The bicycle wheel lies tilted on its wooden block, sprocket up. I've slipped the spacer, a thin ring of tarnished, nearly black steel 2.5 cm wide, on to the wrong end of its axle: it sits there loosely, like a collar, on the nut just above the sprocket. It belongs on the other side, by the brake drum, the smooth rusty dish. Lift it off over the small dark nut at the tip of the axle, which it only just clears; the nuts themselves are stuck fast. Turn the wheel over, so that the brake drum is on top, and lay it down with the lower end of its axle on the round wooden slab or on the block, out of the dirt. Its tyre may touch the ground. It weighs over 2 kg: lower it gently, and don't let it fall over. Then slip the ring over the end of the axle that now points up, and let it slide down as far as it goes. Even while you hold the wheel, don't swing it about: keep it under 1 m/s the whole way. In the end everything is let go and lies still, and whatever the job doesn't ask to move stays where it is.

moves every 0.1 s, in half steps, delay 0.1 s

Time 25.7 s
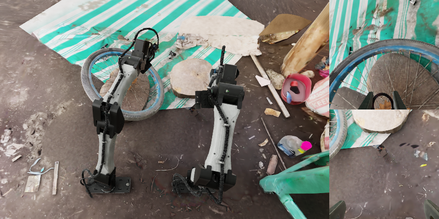C559 R553666361500588547600499502094 L474682436493565575572556458024

L438592451451488518490
L436600451449488518490
L438604453451488518490
L438616455449488518490
L438626453447488520490
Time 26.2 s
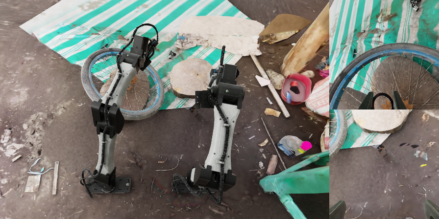C559 R553666361500588547600499502094 L474677435493564577572556460024

L438626453447488520490
L438624455447488520490
L442620455449490518490
L456606455455492518490
L472572452463496513490
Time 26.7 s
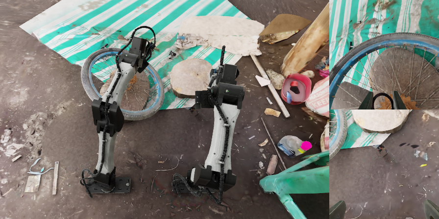C559 R553666361500588547600499502094 L468686435488570570572555457024

L486544453473498510490
L493532460477500508490
L495526466480500506490
L496518474486500503490
L499512482490500503490
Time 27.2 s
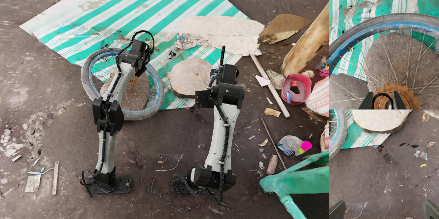C559 R553666361500588547600499502094 L465692431483577562570553453024

L499506490
L500502494
hold
L502496502
L502496504
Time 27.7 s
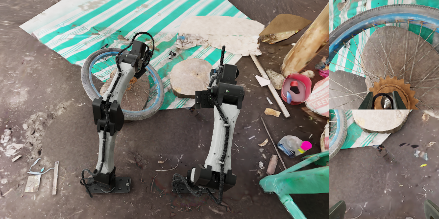C559 R553666361500588547600499502094 L465693429482579559570552451024

L502496504
L502496504
L502496504
L502496504
L502496504
L502496504
L512476499
L520454494
L529432482504496498490
L531428465500492496490
L528434452496488496490
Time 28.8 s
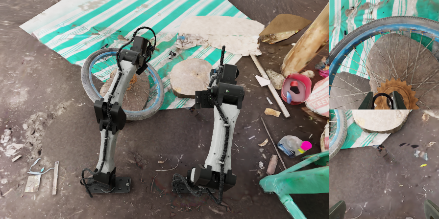C559 R553666361500588547600499502094 L468684430483576563571553454024

L513468457490490499490
L489486441484484499490
L471484434484478497490
L464458433492474495490
L452438428499470490490
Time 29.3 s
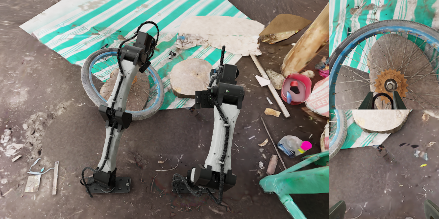C559 R553666361500588547600499502094 L470676423481577561576551460024

L437420423507470489490
L425406416513468487490
L434414429515476489490
R472498498505496494500 L428420432517474489490
R442496499511492487500 L432418451527474486490
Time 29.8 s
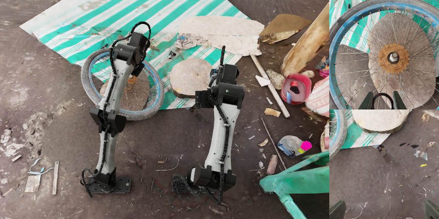C559 R553666361500588547600499502094 L461671410474580554583547470024

R419492497517490483500 L430424458527470486490
R446484498519498484500 L443442467521476488490
R456480502523506484500 L443440461521476488490
R452482506525506482500 L440444451519474488490
R434484505526502480500 L429440438519472488490
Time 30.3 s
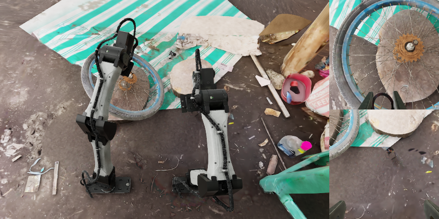C559 R538666360501586551599490514094 L451664403471578555589543486024

R456482508525506486500 L441442447519476490490
R463478509527510486500 L439444443519476490490
R457476510529510484500 L439452437519474488490
R436476507531504481500 L430460429517470489490
R457482510525506486500 L443460442517476491490
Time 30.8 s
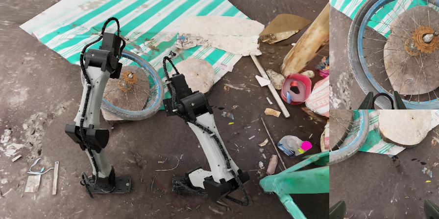C559 R523665359505580560595478521094 L440659394466577553592539503024

R459486515523510484500 L447458442519478488490
R451490516523508482500 L445466438519476488490
R429488514526502480500 L436472429517472487490
R451484514525506486500 L453470444517480489490
R453474516527508488500 L457472443519480488490
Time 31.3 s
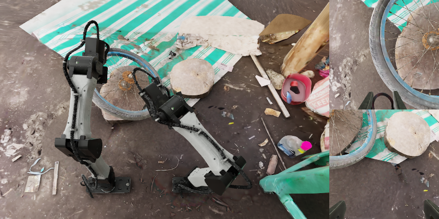C559 R509666358510573568591465525094 L427656383460577550592534521024

R447468514531506487500 L457482437519480486490
R425468512533500485500 L448488428519476484490
R447472510527502488500 L461482445519482486490
R447470514527504490500 L466480447521484486490
R443466513529504490500 L463488445521482486490
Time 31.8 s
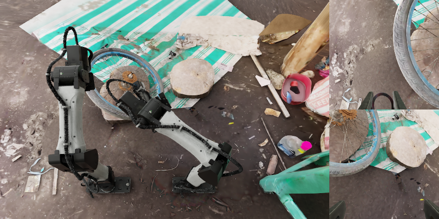C559 R496666359513565575585454525094 L417655371456576547588528537024

R425466510531498485500 L452496434519478484490
R444476507527500488500 L468488448519484488490
R447480510527500486500 L472486450521486488490
R441478513529500488500 L468490448521484488490
R421478515531498485500 L455496435521480486490
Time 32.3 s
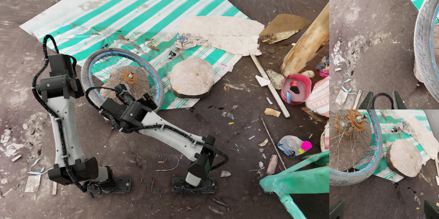C559 R483665359514556582579444524094 L407656360453577543583521552024

R437482511527498488500 L470490452519486488490
R439486513527498486500 L474490454521488490490
R439484515527496486500 L472492454519488490490
R421488516529494484500 L459496439519484488490
R435490513525496486500 L472490456517490493490
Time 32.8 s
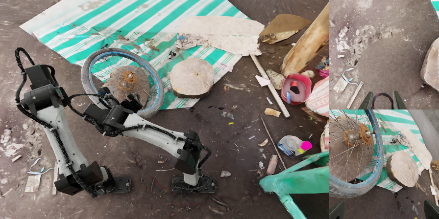C559 R469666361514546588574436522094 L396658348452579538573512567024

R435496515525496484500 L476492458518494495490
R433496518527496484500 L476496456518494495490
R421500520529494484500 L463498443517488493490
R435500513525496486500 L475490460518494497490
R433504516523496488500 L497486488514506501490
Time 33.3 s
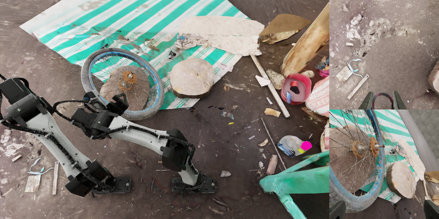C559 R456671364513537592566427520094 L385659335450581532559504581024

R431504520525496488500 L513486507512514505490
R420512523527494488500 L515486511510516505490
R437506515523496490500 L515486509511514507490
R437516515521496488500 L513486509511512507490
R435526517521498486500 L513486509511512507490
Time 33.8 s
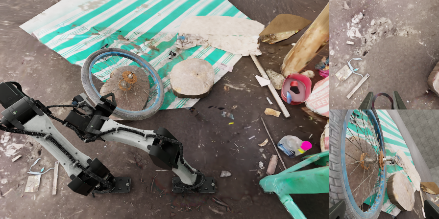C559 R443675367509529595560422518094 L384659334452581534559501581024

R426540522521498482500 L511484507509510507490
R443538515517498485500 L506488505506506505490
R443532513517498487500 L500496504
R447518512519498490500
R445522513519500490500 L498504500
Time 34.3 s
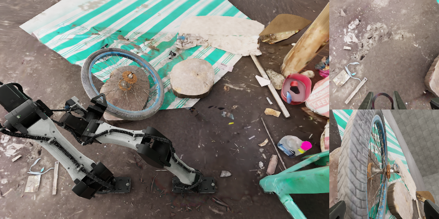C559 R432682372506521598552416515094 L386657335451577540563500578024

R449530510515500489500
R456528508513502491500
R464514505512502495500
R470500502512502499500
R474492502512502503500
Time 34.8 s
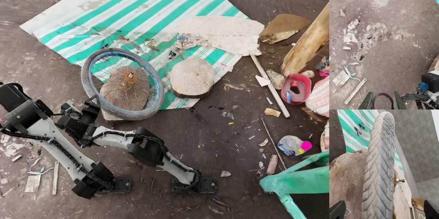C559 R424689374504516599545411512094 L386657335451577540563500578024

R476494500510504503500
R478500500510504503500
R478504500508504501500
R480508500508504499500
R484504497506504502500
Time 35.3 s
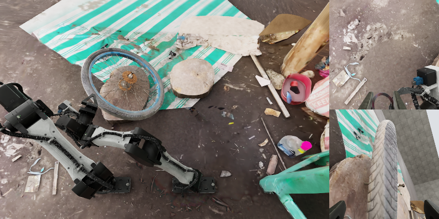C559 R420689376503512599544411510094 L386657335451577540563500578024

R490500497506504502500
R494498495506504503500
R494496495504504504500
R496500494504506504500
R496502494504506502500
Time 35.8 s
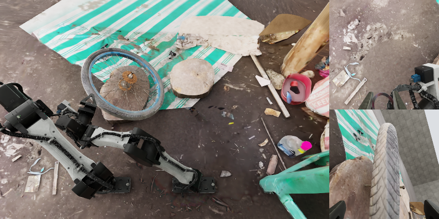C559 R419689376502511599544411509094 L386657335451577540563500578024

R496504494
R498504494
hold
R500496500
R500496502
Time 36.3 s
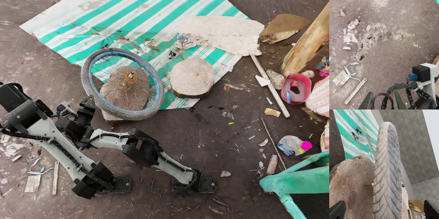C559 R419690375505509599544411506094 L386657335451577540563500578024

hold
hold
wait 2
R506504528
R510504547498498500500
R510504553
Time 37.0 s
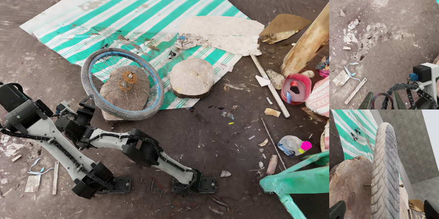C559 R419689375505509600545411506094 L386657335451577540563500578024

R509504561
R503504558
R496504548498492502500
R493504539498492500500
R492504529498492500500
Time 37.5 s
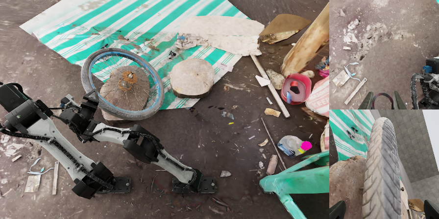C559 R421690384507509599545411505094 L386657335451577540563500578024

R492502527498492502500
R494502529498492502500
R496502530498494502500
R497502534500494502500
R497504532
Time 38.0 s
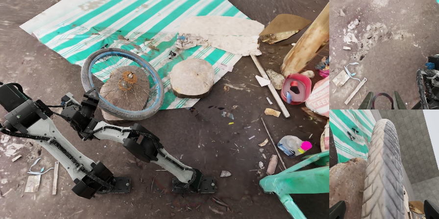C559 R421690387506509599544411506094 L386657335451577540563500578024

R496504524498494502460
R495502518498494502460
R495498514498494502460
R495500514498494502460
R497502514498494500460
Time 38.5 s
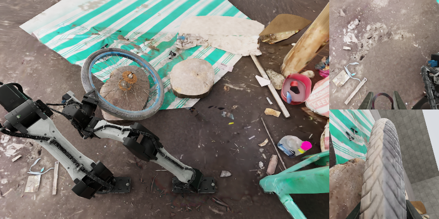C559 R421691389506509599544411505044 L386657335451577540563500578024

R499500512498496502460
R499500512498496502460
R499500512498496502460
R499500512
R499500510
R499502508
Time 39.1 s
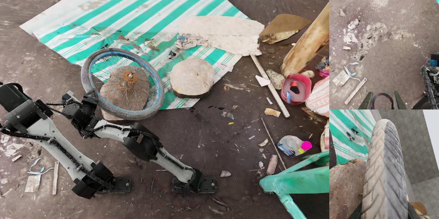C559 R421691389505509599544411506042 L386657335451577540563500578024

R501502508
R500502506
R500502504
R502504504
R502504502
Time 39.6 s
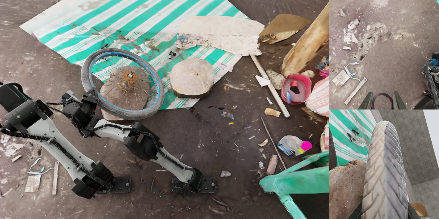C559 R420690390504509599544411507042 L386657335451577540563500578024

R502504502
R502504502
R502504502
R502504502
R502504502
R502504502
R508488503502504506490
R514472505505508512490
R514470505505508512490
R514470505505508512490
R514470505505508512490
R516470505507508511490
R516470503507508511490
R516472503507508511490
R531446508505508510490
R543420511505506510490
R555400512503504508490
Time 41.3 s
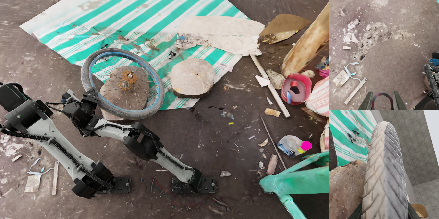C559 R420690391503510599544411507042 L386657335451578540563500578024

R571378510507510515490
R589360505512522523490
R588368497516528523490
R586370497518532525490
R584370499518534525490
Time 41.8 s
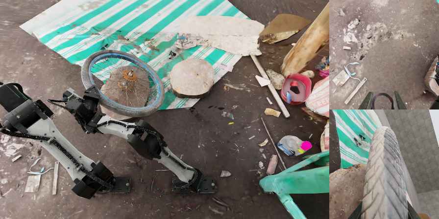C559 R421688392494514599542411516042 L386657335451578540563500578024

R582370501518536525490
R582370501518536525490
R582370501518536525490
R580372501518536525490
R578376500520534524490
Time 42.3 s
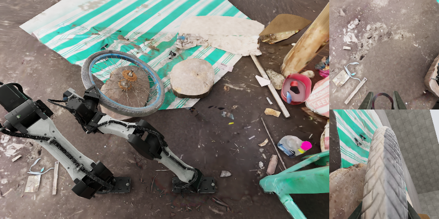C559 R421687392494515599543411516042 L386657335451578540563500578024

R584370501520536526490
R584374497523542532490
R580386493525546538490
R571404486523546536490
R567416482521544536490
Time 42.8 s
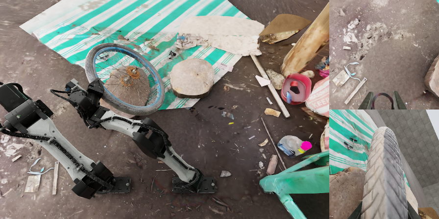C559 R427678395499511599556418510042 L386657335451578540563500578024

R571416482517540537490
R575412484515536539490
R589400487513532541490
R601394486510528543490
R585412481509524533490
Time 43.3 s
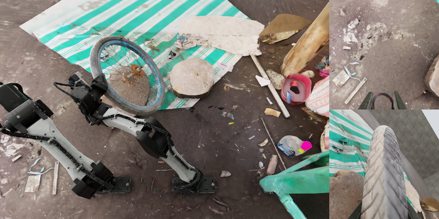C559 R434670397506508600567426502042 L386657335451578540563500578024

R581422479506518530490
R574432478504512524490
R548454470501508512490
R546458472499504510490
R548458474497500508490
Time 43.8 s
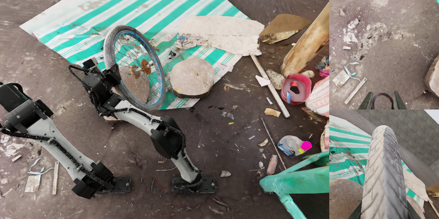C559 R451657400512508599582443495042 L386657335451578540563500578024

R556456473495496510490
R564454477495494512490
R568456478495494512490
R566460479495492512490
R563468481493490513490
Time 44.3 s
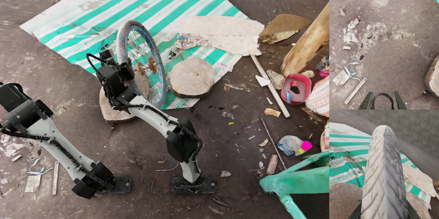C559 R466649402509512599590457497042 L386657335451578540563500578024

R557472481493488511490
R553480482493486509490
R549484482491484509490
R545490482491480509490
R543494484491478509490
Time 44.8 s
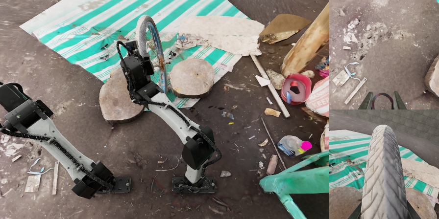C559 R485643404505516599597474499042 L386657335451578540563500578024

R543500486491474511490
R539504491491472513490
R536508493491470513490
R530510498491468513490
R494512495492468505490
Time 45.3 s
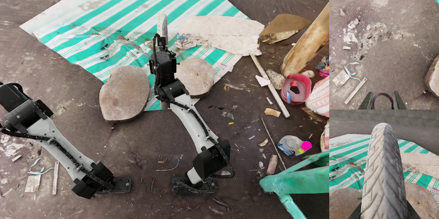C559 R507640405499520598600494502042 L386657335451578540563500578024

R488514497494466504490
R488514501496462504490
R480512500498460502490
R486514505498460506490
R489514509498460506490
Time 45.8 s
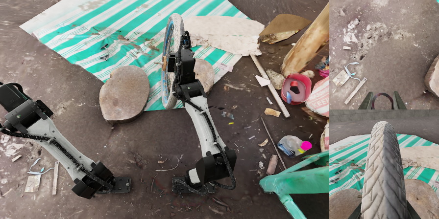C559 R523641406495523597600509503042 L386657335451578540563500578024

R481512510500458504490
R483514513500456506490
R485514515503454508490
R473512514504454504490
R473512518506452505490
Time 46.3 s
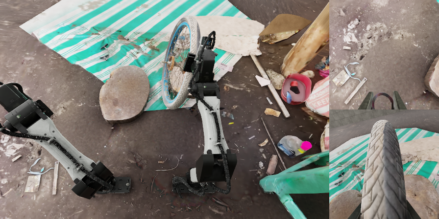C559 R538644407492526596597523502042 L386657335451578540563500578024

R476512526511450507490
R468510529512450503490
R469510537515450507490 L524500520506506498490
R472508546519448507490 L545500540510512497490
R470508549519450508490 L554500546512514495490
